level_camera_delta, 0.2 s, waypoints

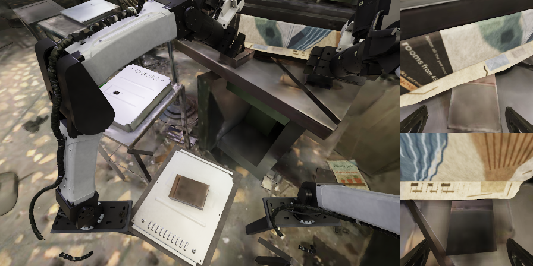R 356 298 417, 24 69 68, 94 1 -34, 92. L 97 286 534, 60 56 57, 70 -1 -72, 93. Camera 563, 1 83 56, 100 -1 0

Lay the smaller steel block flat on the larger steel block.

R505509504499502499501 L508499497501503500500
